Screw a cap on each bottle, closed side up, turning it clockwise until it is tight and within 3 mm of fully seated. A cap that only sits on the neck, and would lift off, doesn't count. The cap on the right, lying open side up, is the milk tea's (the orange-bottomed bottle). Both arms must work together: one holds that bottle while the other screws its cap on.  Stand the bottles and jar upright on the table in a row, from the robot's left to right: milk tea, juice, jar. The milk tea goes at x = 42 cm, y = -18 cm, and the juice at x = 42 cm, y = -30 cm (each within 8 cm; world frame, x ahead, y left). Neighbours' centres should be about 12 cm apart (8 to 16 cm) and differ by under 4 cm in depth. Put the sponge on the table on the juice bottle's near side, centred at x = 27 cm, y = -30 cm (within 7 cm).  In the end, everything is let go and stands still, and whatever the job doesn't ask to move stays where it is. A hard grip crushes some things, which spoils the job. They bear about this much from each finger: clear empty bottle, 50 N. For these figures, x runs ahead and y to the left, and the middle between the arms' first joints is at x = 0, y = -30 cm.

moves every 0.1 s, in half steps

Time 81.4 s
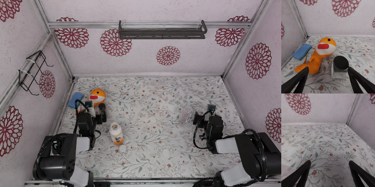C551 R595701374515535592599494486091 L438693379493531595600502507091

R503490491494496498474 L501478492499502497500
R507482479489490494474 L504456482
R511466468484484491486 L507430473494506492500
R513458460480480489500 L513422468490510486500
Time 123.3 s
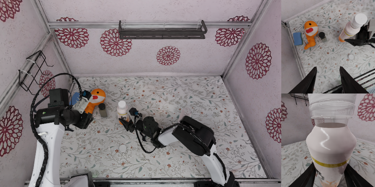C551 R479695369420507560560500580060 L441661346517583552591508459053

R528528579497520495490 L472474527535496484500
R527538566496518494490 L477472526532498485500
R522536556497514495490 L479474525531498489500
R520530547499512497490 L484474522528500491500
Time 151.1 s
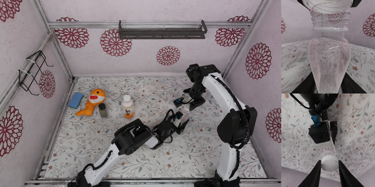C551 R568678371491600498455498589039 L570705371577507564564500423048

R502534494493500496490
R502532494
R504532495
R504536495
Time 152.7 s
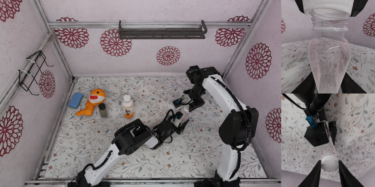C551 R568680371490599501463496593039 L570705371577507564564500423048

R504538495491564497490
R504538495491566497490
R504538495491566497490
R504538495489566496490
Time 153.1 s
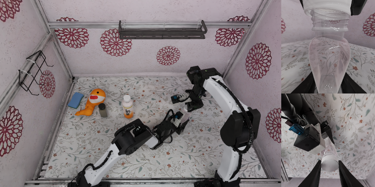C551 R568680370489599503491496600039 L570705371577507564564500423048

R504538495489566496490
R504540493489566496490
R504538493489564494490
R504536493491564495490
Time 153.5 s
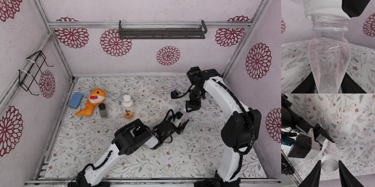C551 R567681370489599504523498597039 L570705371577507564564500423048

R506534494491562495490
R508532494492562493490
R508530494492562493490
R508530494492564493490
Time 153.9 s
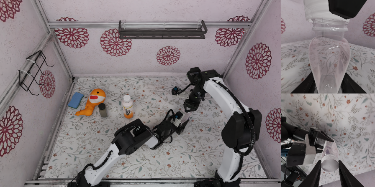C551 R567681370490599505549501587039 L570705371577507564564500423048

R506530494494564494490
R506530494494564492490
R506530494494564492490
R506530494494564494490
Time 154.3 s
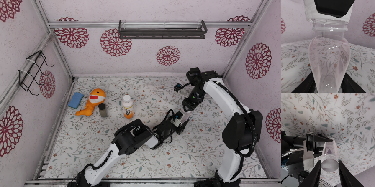C551 R567681370492599507571501570039 L570705371577507563564500423048

R508530494494564494490
R508530496493570496490
R506530496493570496490
R506530496494570494490
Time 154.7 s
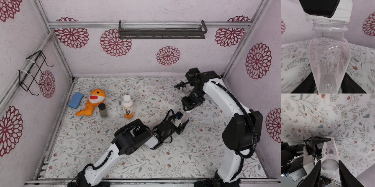C551 R567681370494600508588501547039 L570705371577507563563501423048

R506530496494570494490
R508530496496570494490
R508530496496570494490
R506530496496570494490
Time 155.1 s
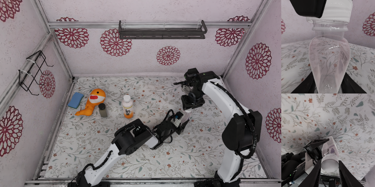C551 R566681370497600509598501521039 L570705371577507563563501423048

R506530496495572496490
R508530496495572496490
R508530496493574496490
R506530496493574496490
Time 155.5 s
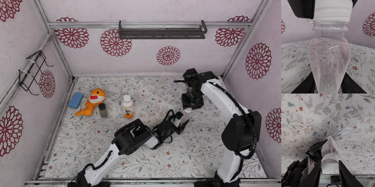C551 R566681370501600509600500494039 L570705371577507563563501423048

R504530495492576497490
R504530495492576497490
R504530495492576497490
R501530496494578500490
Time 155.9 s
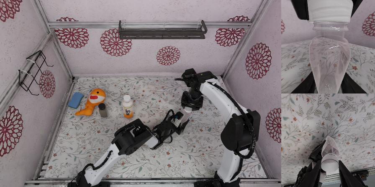C551 R566681370504600509594499467039 L570705371578506563563501422048

R501530496494578500490
R501530496494580500490
R500500500500500500490 L496500505
R500500500500500500490 L496500505
